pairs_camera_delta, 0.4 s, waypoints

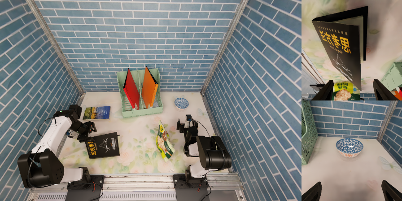R 251 142 918, 8 -61 79, 99 -1 -11, 91. L -352 219 793, 31 58 75, -10 -77 63, 64. Camera 899, 2 -64 -77

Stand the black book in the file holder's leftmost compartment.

R: position x=+0 y=+0 z=+0 | L: position x=+0 y=+30 z=+26 rotation rx=-0.3 ry=+0.1 rz=-1.6 grip=+1
